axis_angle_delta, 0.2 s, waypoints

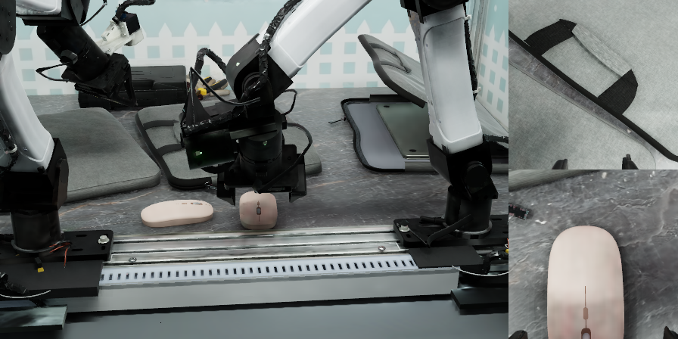R 66 -12 48, 57 -7 -82, -8 -100 3, 78. L 266 207 142, 50 -41 -76, -64 -77 0, 33. Camera -865 74 502, 91 -7 -40, -8 -100 0

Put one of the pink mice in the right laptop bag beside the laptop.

right position: 1.5 0.8 -2.4; rotation: 0.60 0.09 0.80 1.4; gripper: 7.8
left position: 0.0 0.0 0.0; rotation: 0.36 -0.35 -0.87 0.1; gripper: 3.4
